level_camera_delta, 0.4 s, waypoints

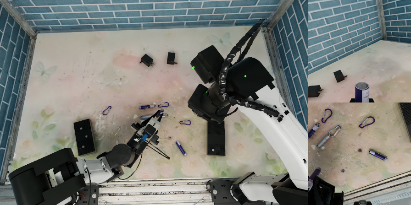R 123 594 186, -18 98 1, 83 16 -54, 7. L 6 663 200, 59 -6 81, 80 21 -57, 12. Camera 828, -1 94 34, 100 2 0

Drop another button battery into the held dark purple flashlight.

R406505523497501507493 L500499500500500501488
